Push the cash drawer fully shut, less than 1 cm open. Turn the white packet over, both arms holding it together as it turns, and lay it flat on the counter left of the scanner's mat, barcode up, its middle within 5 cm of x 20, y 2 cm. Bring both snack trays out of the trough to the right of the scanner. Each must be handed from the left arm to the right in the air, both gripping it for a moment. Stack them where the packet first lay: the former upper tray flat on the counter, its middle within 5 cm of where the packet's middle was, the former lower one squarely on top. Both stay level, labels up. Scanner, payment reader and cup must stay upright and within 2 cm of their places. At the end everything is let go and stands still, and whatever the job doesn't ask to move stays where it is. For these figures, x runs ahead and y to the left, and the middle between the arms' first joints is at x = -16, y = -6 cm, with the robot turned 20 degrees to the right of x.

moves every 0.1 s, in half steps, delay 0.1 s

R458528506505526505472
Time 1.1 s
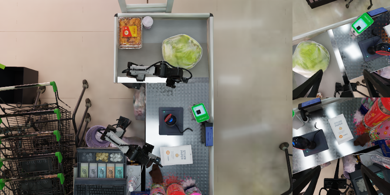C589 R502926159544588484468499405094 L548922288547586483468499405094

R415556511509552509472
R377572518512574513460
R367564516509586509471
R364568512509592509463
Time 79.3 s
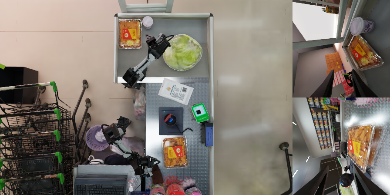C589 R516953140594533500467594503057 L493952375452543576521590463041

L485586512504494501500
L480622517506492503500
L480632519506492503500
L489614524514494498494
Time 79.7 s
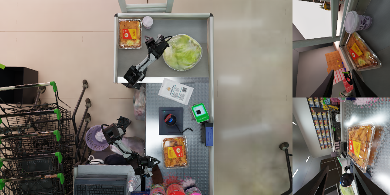C589 R516953140594533500467594503057 L489969375447542573518590461041

L494600527520494495494
L493594525520494495495
L493590523519496493500
L494582519519496493500
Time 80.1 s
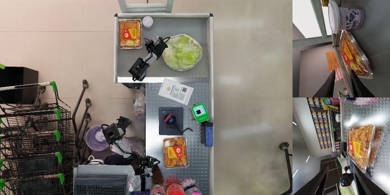C589 R516953140594533500467594503057 L487987378444539573516592463034

L496576517519498493500
L498564514519498493500
L493556509519498493500
L481538509517500494500
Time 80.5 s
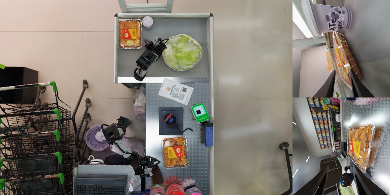C589 R516953140594533500467594503057 L487999379443536573516593466034

L469526508515500494500
L461508511513500494500
L465500513511502492500
L479496511507506493500
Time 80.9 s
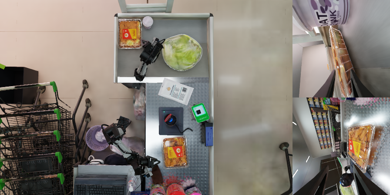C589 R516953140594533500467594503057 L480999381439532573516595472034

L489500508505510493500
L498504502501510494500
L500506498499510494500
L501506496499508494465
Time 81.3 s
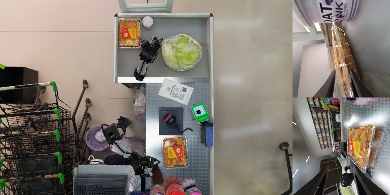C589 R516953140594533500467594503057 L478999382440531574517595474034

L501508494499508494465
L501506494499506494486
L498516488492508499494
L498518488490508499495
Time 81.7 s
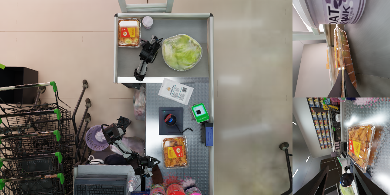C589 R516953140594533500467594503057 L479999383441529575519596478005

L498518488490508499495
L502498482499508506495
L505478475508508513495
L504454471513508520495
L502436469514506526496
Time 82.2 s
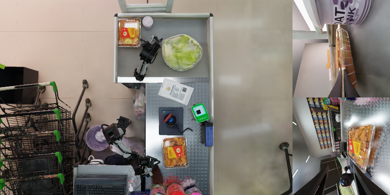C589 R516953140594533500467594503057 L479998382441524577518597484003

L499416476513504524497
L495400480513502522497
L496376482518500516498
L494356483522498513498
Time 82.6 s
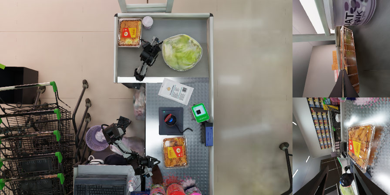C589 R516953140594533500467594503057 L481988381443515581508599487003

L491352475518498514497
L497360474513500510497
L500370470506506511497
L504376471498508514497
